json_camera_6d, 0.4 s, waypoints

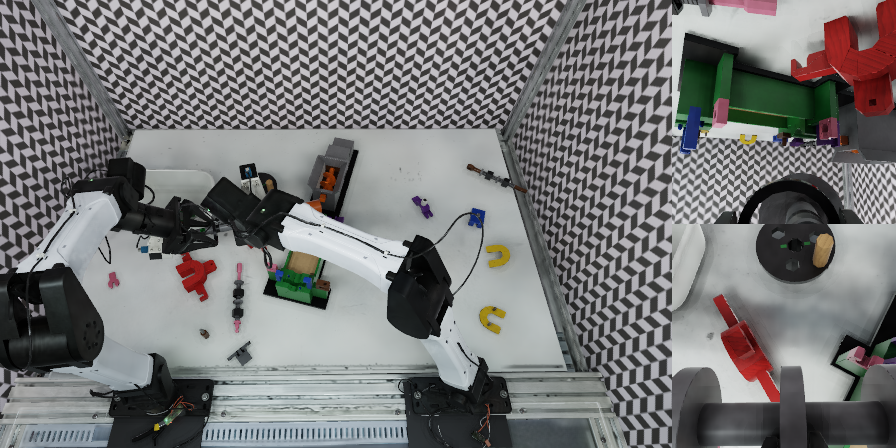R -160 -8 830, -17 -10 98, 96 -22 15, 10. L -268 19 832, 71 21 67, -25 -82 52, 45. Camera 880, 1 -52 -85
{"right": {"position": [-0.160, -0.008, 0.830], "rotation": [-0.199, -0.971, -0.135, 0.964, -0.219, 0.150], "gripper": 0.010}, "left": {"position": [-0.268, 0.019, 0.832], "rotation": [-0.658, 0.537, 0.528, -0.250, -0.817, 0.520], "gripper": 0.045}}

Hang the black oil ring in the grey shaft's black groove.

{"right": {"position": [-0.160, -0.008, 0.830], "rotation": [-0.199, -0.971, -0.136, 0.964, -0.218, 0.150], "gripper": 0.000}, "left": {"position": [-0.267, 0.012, 0.839], "rotation": [-0.673, 0.519, 0.527, -0.257, -0.832, 0.492], "gripper": 0.000}}
